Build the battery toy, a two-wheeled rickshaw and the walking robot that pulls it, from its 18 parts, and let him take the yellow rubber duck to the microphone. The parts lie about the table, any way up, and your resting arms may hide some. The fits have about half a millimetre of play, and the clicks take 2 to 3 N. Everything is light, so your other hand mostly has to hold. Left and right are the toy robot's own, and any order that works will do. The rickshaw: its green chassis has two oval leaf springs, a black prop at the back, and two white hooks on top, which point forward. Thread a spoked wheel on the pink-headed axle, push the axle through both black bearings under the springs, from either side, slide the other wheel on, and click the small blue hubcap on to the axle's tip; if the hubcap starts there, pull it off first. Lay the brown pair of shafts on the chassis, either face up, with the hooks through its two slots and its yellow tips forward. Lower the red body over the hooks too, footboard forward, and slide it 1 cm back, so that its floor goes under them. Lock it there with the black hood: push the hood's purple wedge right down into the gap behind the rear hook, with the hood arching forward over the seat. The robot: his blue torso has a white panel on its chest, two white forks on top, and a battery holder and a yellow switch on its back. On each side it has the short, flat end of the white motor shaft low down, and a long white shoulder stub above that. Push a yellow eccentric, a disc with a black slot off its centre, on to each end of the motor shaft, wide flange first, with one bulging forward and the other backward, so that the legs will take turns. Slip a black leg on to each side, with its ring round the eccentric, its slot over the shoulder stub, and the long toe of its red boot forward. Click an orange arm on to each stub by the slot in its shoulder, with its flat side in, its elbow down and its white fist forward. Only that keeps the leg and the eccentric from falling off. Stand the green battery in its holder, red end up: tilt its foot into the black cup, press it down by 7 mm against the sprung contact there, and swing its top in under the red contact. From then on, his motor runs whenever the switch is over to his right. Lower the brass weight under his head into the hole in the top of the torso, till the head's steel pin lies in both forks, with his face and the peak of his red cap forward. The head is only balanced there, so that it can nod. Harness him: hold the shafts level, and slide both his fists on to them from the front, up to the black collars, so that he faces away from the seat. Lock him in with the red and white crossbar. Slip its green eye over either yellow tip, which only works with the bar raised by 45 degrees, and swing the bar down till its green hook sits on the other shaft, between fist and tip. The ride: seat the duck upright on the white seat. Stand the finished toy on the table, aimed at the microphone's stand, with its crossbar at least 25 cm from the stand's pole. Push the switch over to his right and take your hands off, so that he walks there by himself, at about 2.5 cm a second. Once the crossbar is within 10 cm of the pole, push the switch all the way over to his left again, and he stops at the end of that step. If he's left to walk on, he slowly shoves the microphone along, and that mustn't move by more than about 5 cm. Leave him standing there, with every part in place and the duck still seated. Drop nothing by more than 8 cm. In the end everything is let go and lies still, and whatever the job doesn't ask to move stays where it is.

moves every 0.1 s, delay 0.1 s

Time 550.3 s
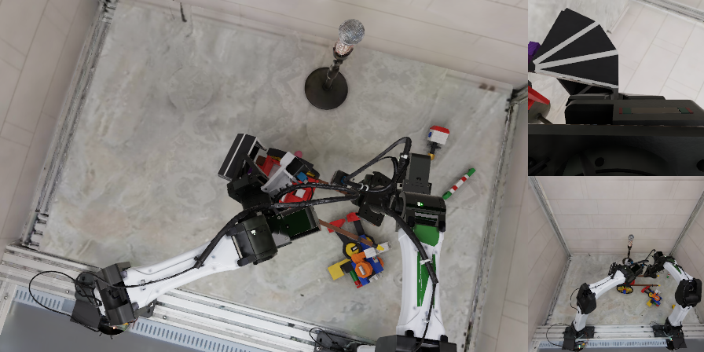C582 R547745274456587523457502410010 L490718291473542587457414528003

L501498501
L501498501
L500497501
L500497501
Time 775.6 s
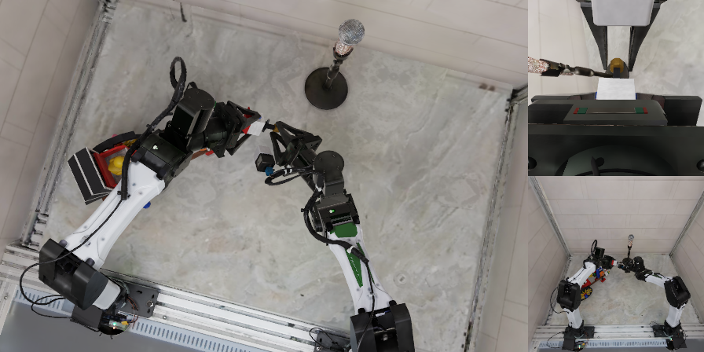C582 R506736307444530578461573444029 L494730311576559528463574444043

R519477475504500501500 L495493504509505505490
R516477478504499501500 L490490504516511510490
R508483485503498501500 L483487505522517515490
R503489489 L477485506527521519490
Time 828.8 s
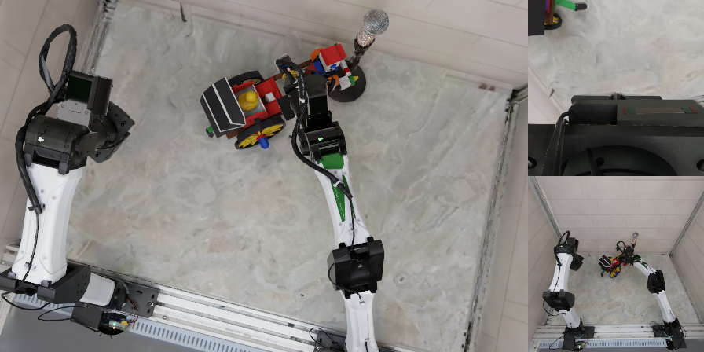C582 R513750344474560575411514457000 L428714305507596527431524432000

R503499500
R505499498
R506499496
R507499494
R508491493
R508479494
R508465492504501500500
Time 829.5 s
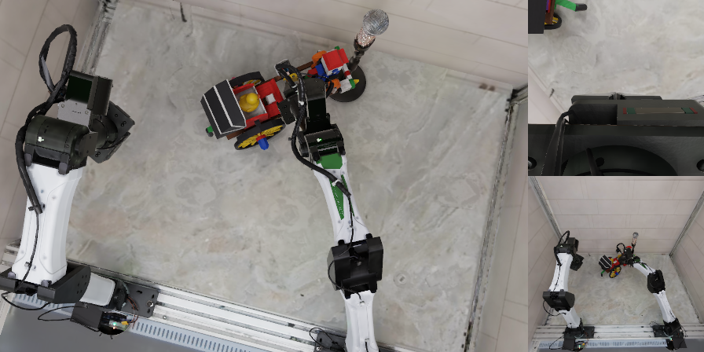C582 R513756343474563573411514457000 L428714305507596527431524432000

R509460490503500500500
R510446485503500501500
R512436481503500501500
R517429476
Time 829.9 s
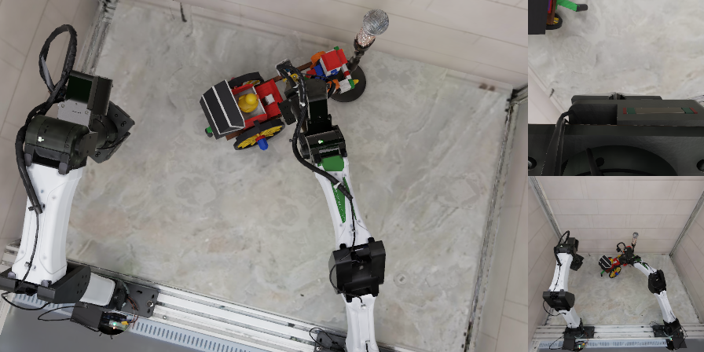C582 R514751341475562574411514458000 L428714305507596527431524432000

R521428474
R539439472501503502500
R555451472501504504500
R573464472501506506500
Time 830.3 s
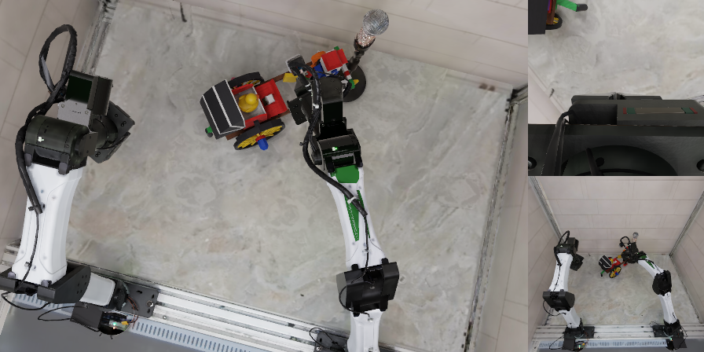C582 R520734337476559577409515461000 L428714305507596527431524432000

R582469474503508508500
R582469477506507509500
R576466479508506510500
R569475487510505509500
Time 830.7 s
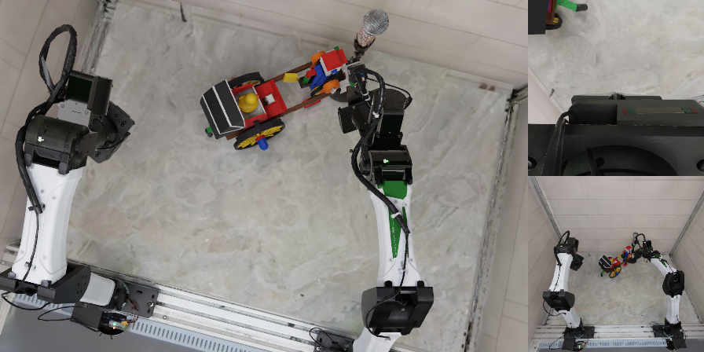C582 R549731331483559579404509473000 L428714305507596527431524432000

R565487493510504508500
R548513507509502507500
R534535519508500505500
R520555529506498504500
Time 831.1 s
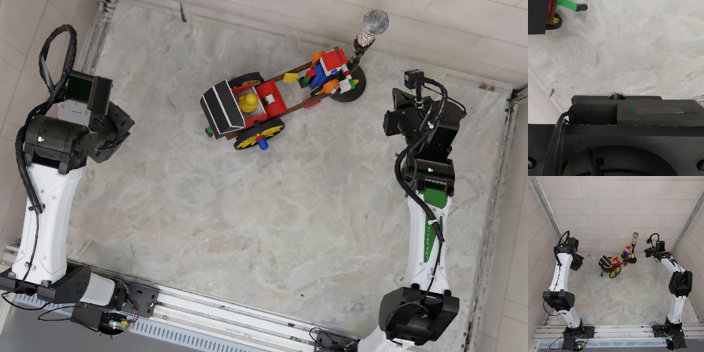C582 R573731331488552585401504483000 L428714305507596527431524432000

R511573533502497504500
R510569530502497503500
R512550529504498502500
R509525528508499501500
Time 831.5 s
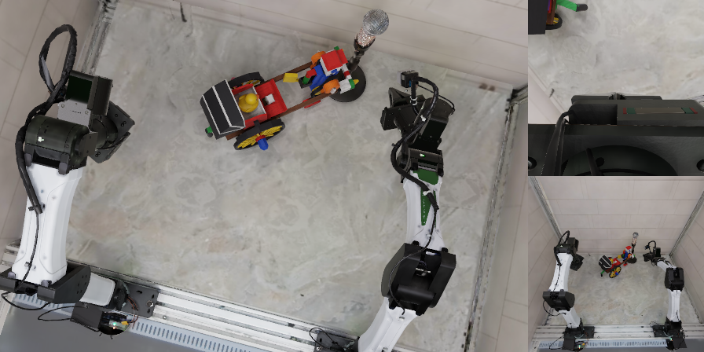C582 R577760340486554583401500483000 L428714305507596527431524432000

R508510527509499501500
R503504523508499500500
R498505519506499501500
R493508515503499501500
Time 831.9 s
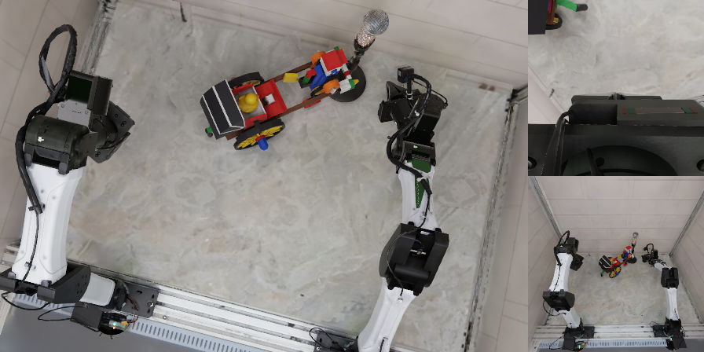C582 R579768347486550585401501483000 L428714305507596527431524432000

R492510514
R487511515
R484512515
R485512513
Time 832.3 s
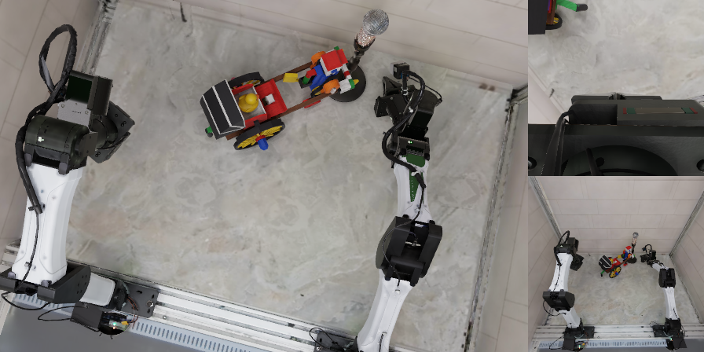C582 R577773353486548587401501484000 L428714305507596527431524432000

R488511512
R494506507
R498502502
hold
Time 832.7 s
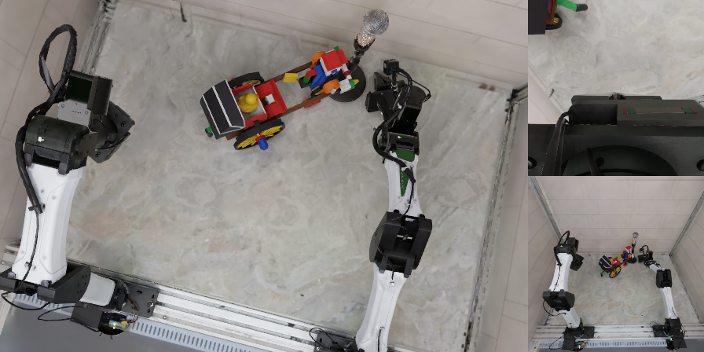C582 R573777357486547587401501483000 L428714305507596527431524432000

R500499498
R500499498
R500498498
R500499498
R500498498
R500499498
R500498498
R500498498
R499498498
R500498498
R500498498
R500499498
R499499498
R500498498
R500499498
R500498498
R500498498
R500498498
R500498498
R500499498
R499498498
R500497499
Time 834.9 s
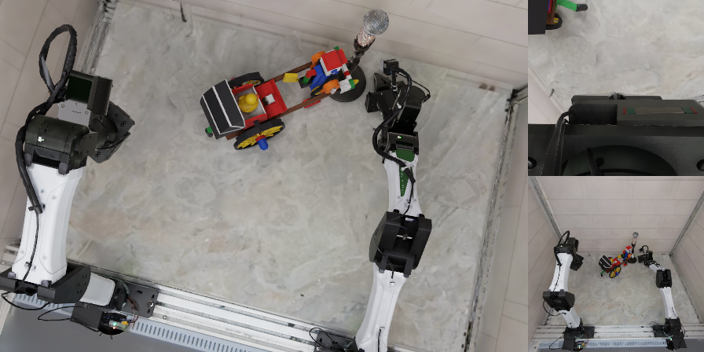C582 R573778357486548587401501484000 L428714305507596527431524432000

R500496499
R500496499
R500496500
R500496500
R498498500
R496500500
R494502500
R492505500
R491507500
R491509500
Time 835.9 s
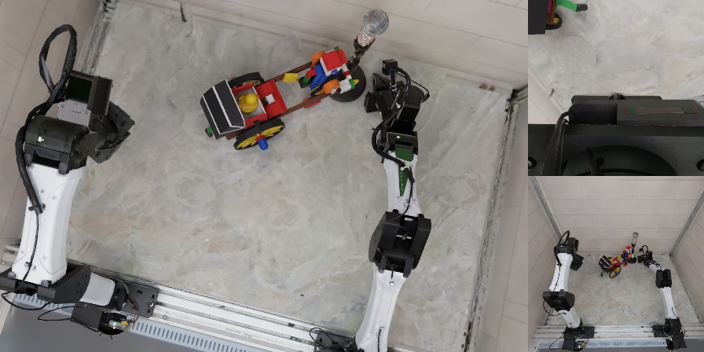C582 R573778357486548587401501484000 L428714305507596527431524432000

R492510499
R493511498
R493511497
R493511497
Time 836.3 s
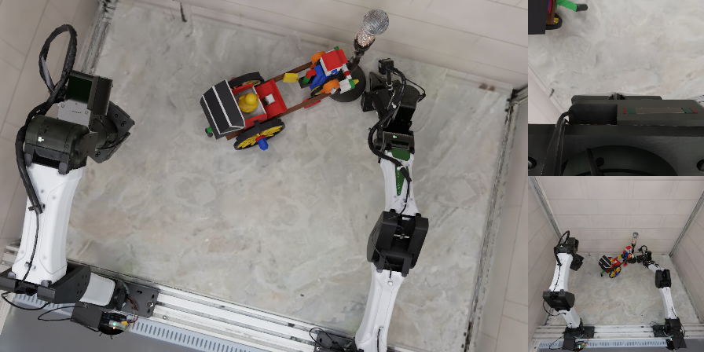C582 R570778357486547587401501483000 L428714305507596527431524432000

R493510497
R493508497
R493507497
R494506497
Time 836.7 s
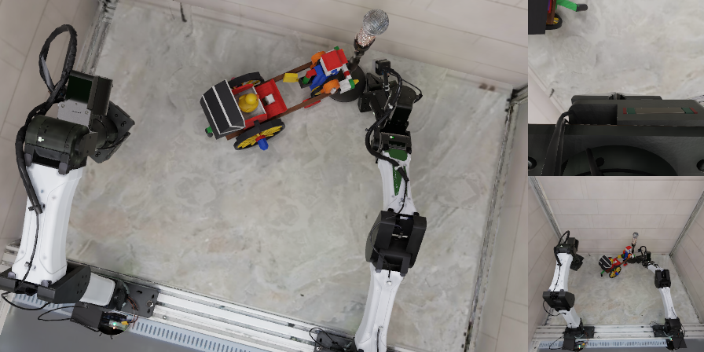C582 R569779357486547587401501483000 L428714305507596527431524432000

R493504498
R492504498
R491504498
R490503497500498500500
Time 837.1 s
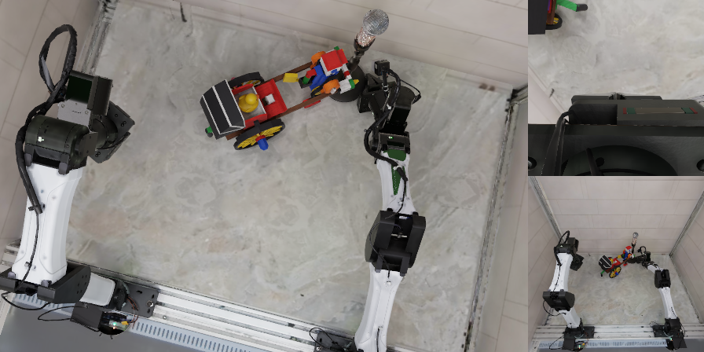C582 R569780357487548587401501484000 L428714305507596527431524432000

R488503497
R487503497
R486501498
R485501498500497501500
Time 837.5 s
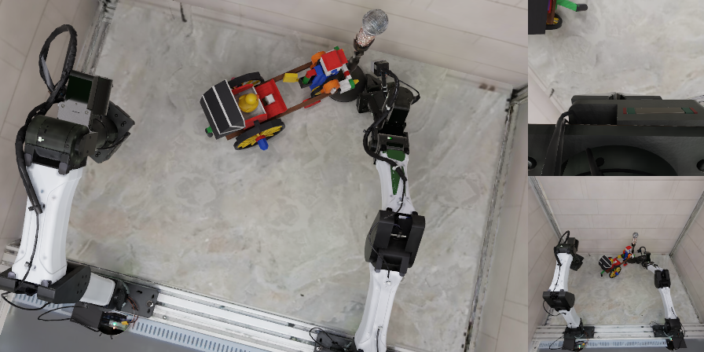C582 R568780357488548587401502485000 L428714305507596527431524432000

R485501497500497501500
R486501497500497501500
R487501497499497501500
R488501497499497501500
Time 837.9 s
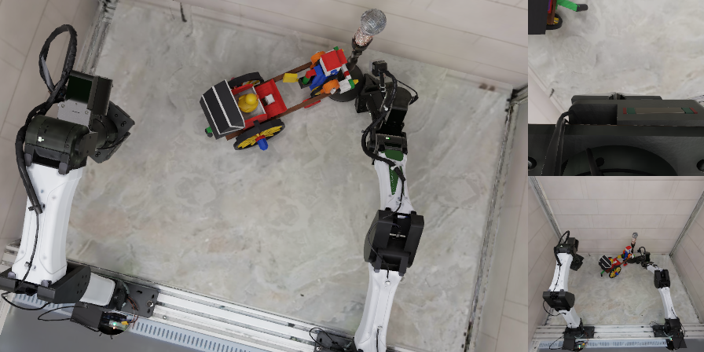C582 R567780357487547587401502485000 L428714305507596527431524432000

R488501497499497501500
R488501497499497501500
R488501497499497501500
R488501497499497501500
R488501497499497501500
R490501496498498501500
R492501496498498501500
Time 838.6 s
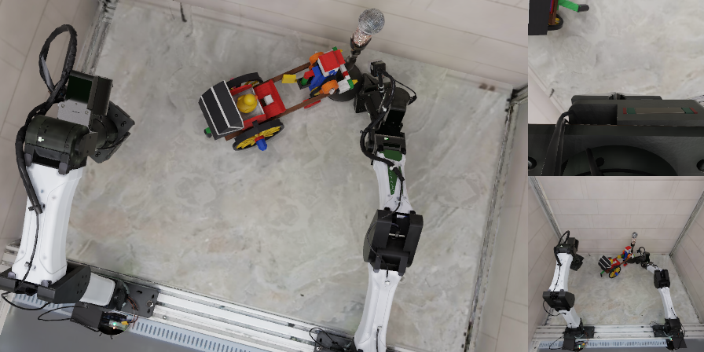C582 R566780357487546588401502484000 L428714305507596527431524432000

R494501496497498501500
R495501496497498501500
R495501496497498501500
R495501496497498501500
R495501496497498501500
R495501496497498501500
R495501496497499501500
R495501496497499501500
R496501496497499501500
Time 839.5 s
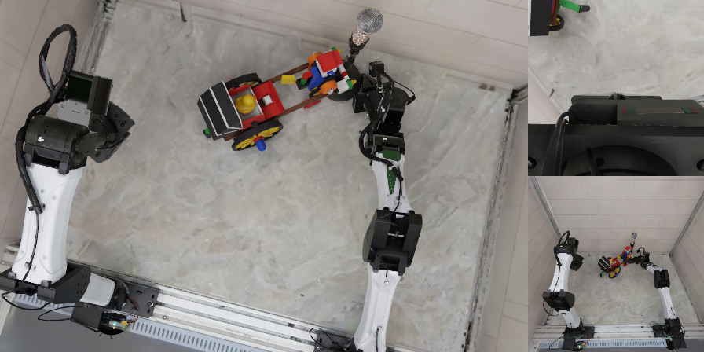C582 R566780357487546588401502484000 L428714305507596527431524432000

R496501497497499501500
R496501497
R496501497
R496501497
R496501497
R496501497
R497501497
R497501498
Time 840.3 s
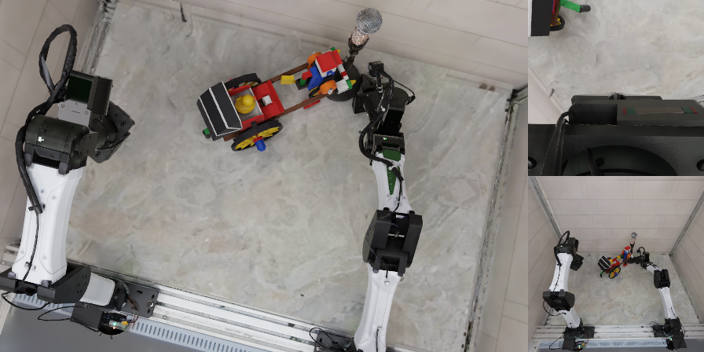C582 R565780357486547587401502484000 L428714305507596527431524432000

R498501499
R498501499
R498501499
R503499500 L500500500500500500540
R509496500 L500500500500500500540
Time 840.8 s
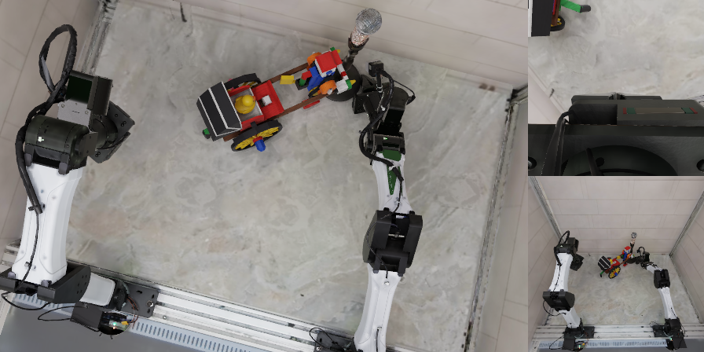C582 R565780356486548587401501483000 L428714305507596527431524432007

R513494499
R518491499 L500500500500500500476
R525480493501500500514 L500500500500500500475
R533470488502500499511 L500500500500500500487
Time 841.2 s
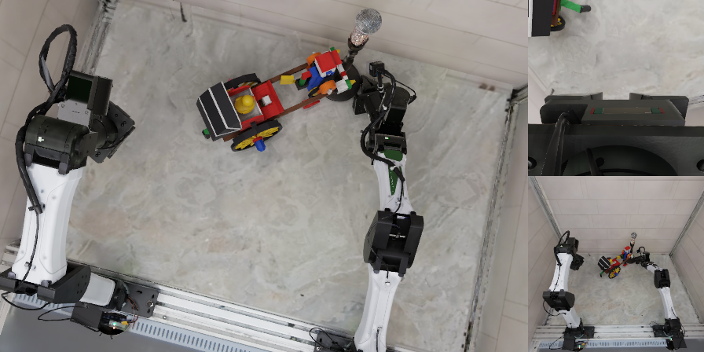C582 R565780356484549586402499482001 L428714305507596527431524432022

R530469490503501498508
R530459490505501497516 L500500500500500500515
R534450491508502496517 L500500500500500500515
R536449489508502496510 L500500500500500500508
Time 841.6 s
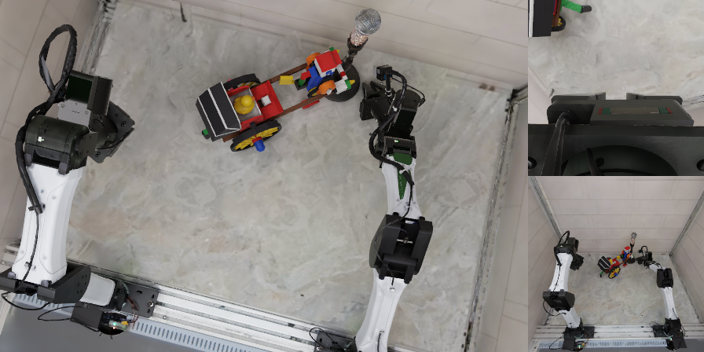C582 R568778350481554582402495480023 L428714305507596527431524432026

R542442490510503496513
R544440489510503495512
R540447489509502495506
R538447487508502495500 L500500500500500500515
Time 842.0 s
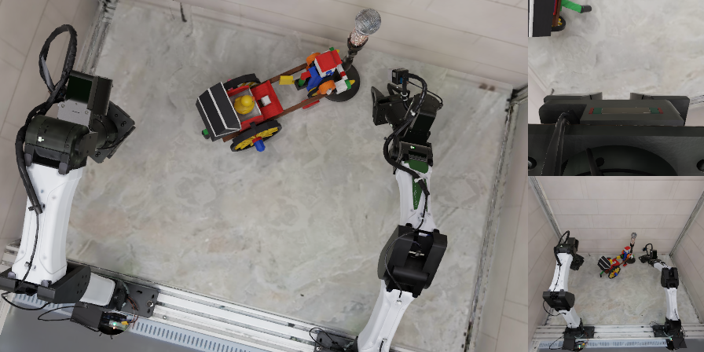C582 R575767344481553583402495481040 L428714305507596527431524432030

R536447486508502495500 L500500500500500500515
R534450485507502495500 L500500500500500500508
R535447484507502495510
R534446484507502495510
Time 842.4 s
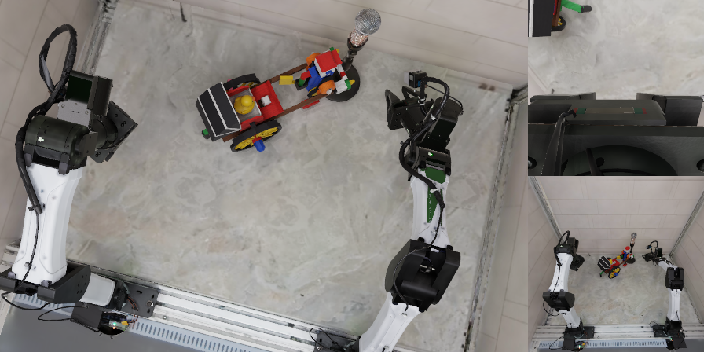C582 R580756339481552583402495480042 L428714305507596527431524432044

R532449484507502495506
R528461489507502495500
R525466491506502495507 L500500500500500500516
R524471492506502496507 L500500500500500500516
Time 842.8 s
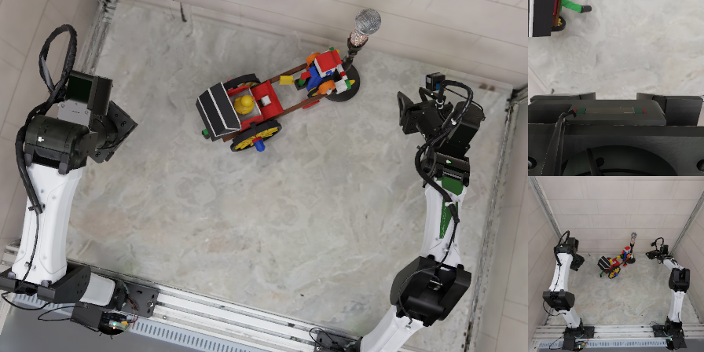C582 R585745334481551584402496480051 L428714305507596527431524432048

R524472492505503496500 L500500500500500500508
R526469493507503495500
R525468495507503494500
R524469496508503494505
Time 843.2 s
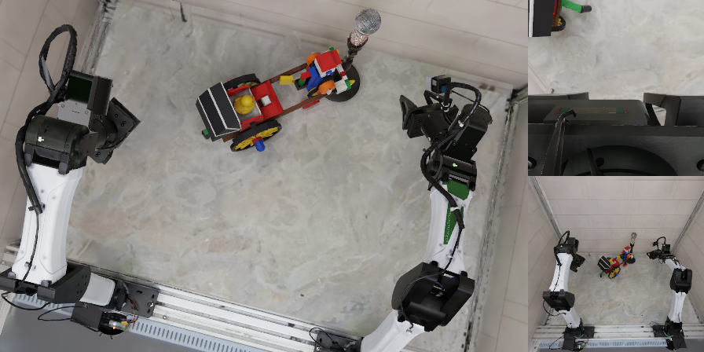C582 R586742331480552583402494480056 L428714305507596527431524432060

R523471497507503495505
R523472497507503495500
R524472497507503495500
R524471498508503494500
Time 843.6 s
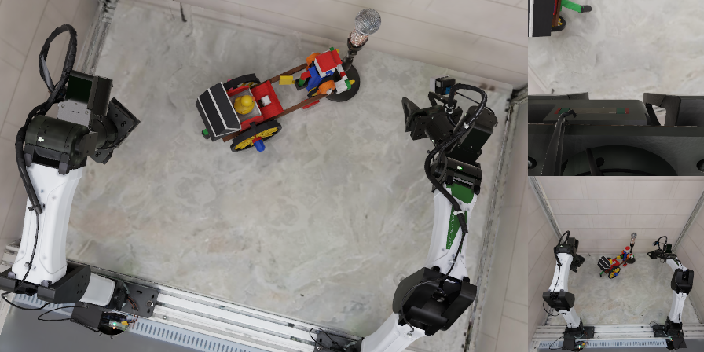C582 R587740329480553582402494480060 L428714305507596527431524432060

R523471500508503494500
R522472502509503494500
R521474503509503494500
R521474503509503494500
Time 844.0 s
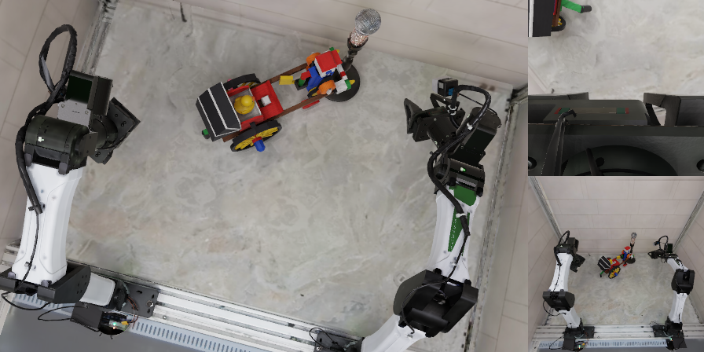C582 R588739328480553582402493480060 L428714305507596527431524432060

R521474503509503494500
R521474503509503494500
R521474503509503494500
R521474503509503494500
R519475504509503494500
R513480505507502495500
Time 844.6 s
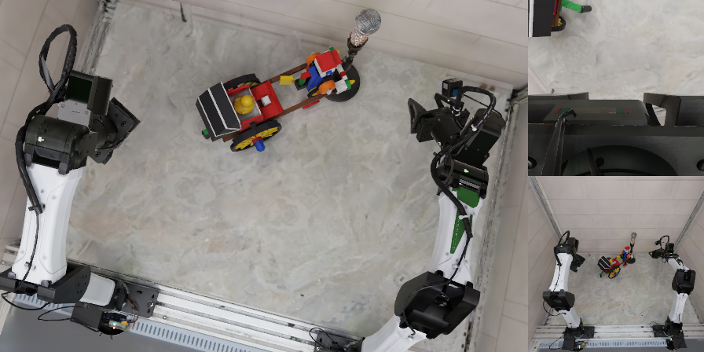C582 R590737328481552584402495481060 L428714305507596527431524432060

R506487505505501496500
R503493505503500497500
R502494505502501498500
R502494505502501498500
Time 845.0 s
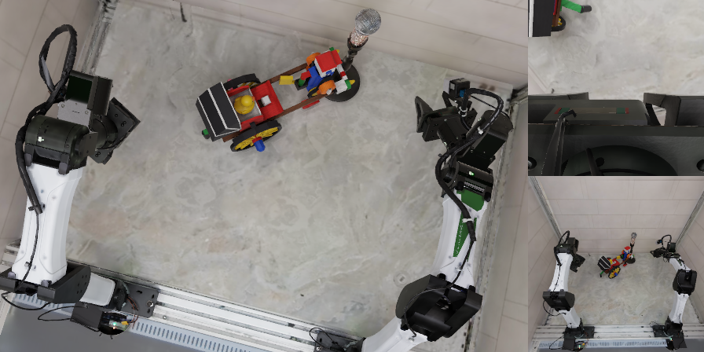C582 R592735328483549585402498481060 L428714305507596527431524432060

R502494505502501498500
R502494504
R502495504
R503495504
R503495504
R502495504
R502495504
R502495504
R502495504
R502495504
R502495504
R503496504
R502498503
R502501501
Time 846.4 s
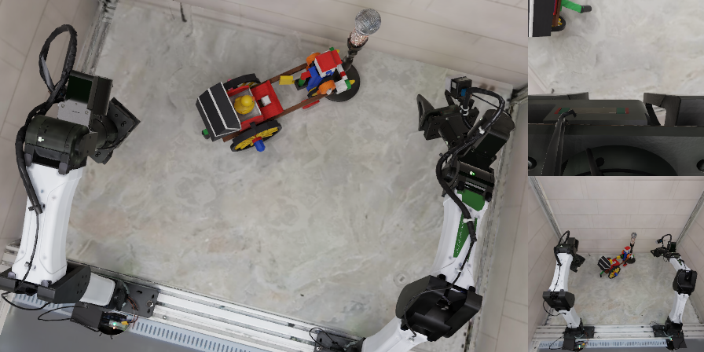C582 R593733329484548586402500482060 L428714305507596527431524432060

R501503500
R501504500
R500504500
R500504500
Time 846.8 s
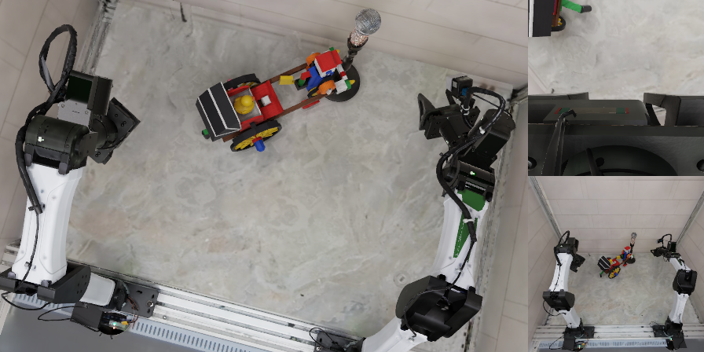C582 R593732329485548587402501482060 L428714305507596527431524432060

R500504500
R500504500
R501504500
R500504500
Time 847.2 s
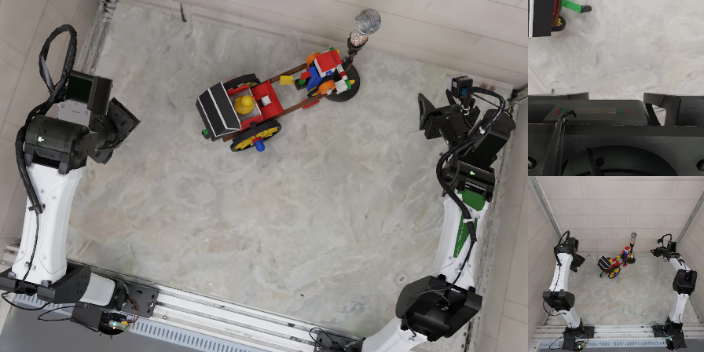C582 R593732329485548587402501482060 L428714305507596527431524432060

R500504500
R500504500
R500504500
R500504500
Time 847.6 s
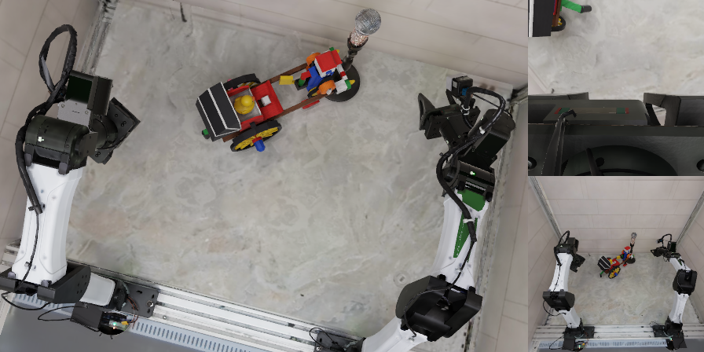C582 R593732329485548587402501482060 L428714305507596527431524432060

R500504500
R500504500
R500504500
R500503500
R500503500
R500503500
R500504500
R500503500
R500503500
R500503500
R500503500
done
